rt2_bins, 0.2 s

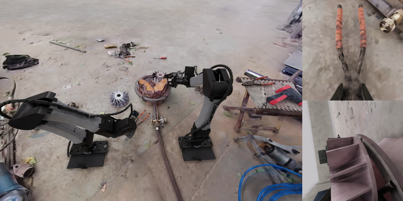R 436 -175 146, 50 82 -29, -18 -24 -96, 50. L 104 62 43, 52 -41 -75, -64 -77 -2, 25. Camera -256 0 715, 65 -7 -76, -7 -100 3

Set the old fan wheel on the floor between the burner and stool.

0 128 128 129 129 127 128 173 128 127 150 128 129 128 225
